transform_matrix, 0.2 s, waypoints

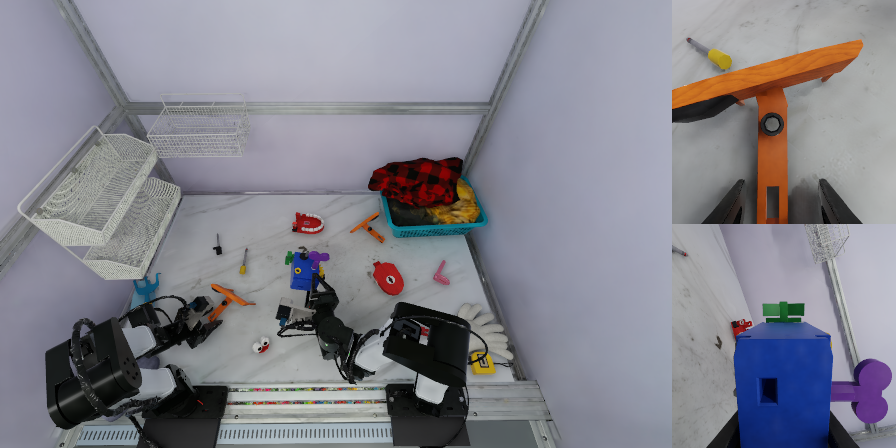R 255 -16 171, 96 29 -2, 11 -30 95, 47. L 219 291 22, 61 -55 -57, -71 -69 -9, 49. Camera -105 -70 883, 62 -1 -79, -1 -100 1
right matrix: -0.271 0.112 0.956 0.255 0.909 -0.299 0.292 -0.016 0.318 0.948 -0.021 0.171; gripper: 0.047
left matrix: 0.349 -0.714 0.607 0.219 -0.465 -0.695 -0.549 0.291 0.814 -0.090 -0.574 0.022; gripper: 0.049

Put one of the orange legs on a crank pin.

right matrix: -0.271 0.113 0.956 0.255 0.909 -0.297 0.292 -0.016 0.317 0.948 -0.022 0.171; gripper: 0.000
left matrix: 0.356 -0.703 0.616 0.223 -0.493 -0.701 -0.515 0.296 0.794 -0.120 -0.596 0.019
